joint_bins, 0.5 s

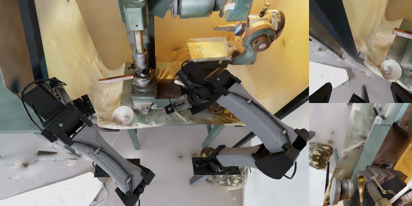R joints 41 70 81 -80 11 -74, 203 -92 237, 36 8 -93, 85 38 36, 5. L joints 51 47 82 -83 16 17, 138 334 322, 61 33 -72, 47 -88 0, 92. Camera -155 38 823, 53 1 -85, -1 -100 -2

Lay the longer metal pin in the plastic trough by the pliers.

77 106 120 123 119 127 0 128 128 128 128 128 128 255
